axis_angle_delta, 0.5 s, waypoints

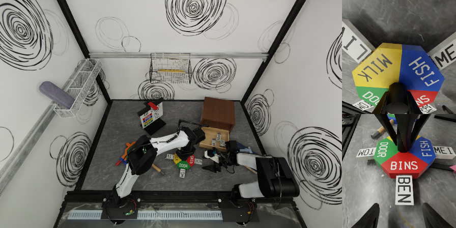R 193 -156 40, 10 85 -51, 99 -14 -4, 60. L 217 -37 62, -1 -1 -100, 64 -77 0, 27. Camera -137 52 894, 64 -1 -77, 0 -100 1

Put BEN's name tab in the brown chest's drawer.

right position: 0.9 1.5 -0.4; rotation: -0.25 -0.78 -0.57 3.7; gripper: 6.0
left position: 0.1 0.1 -0.2; rotation: 0.90 -0.42 0.14 0.6; gripper: 2.0
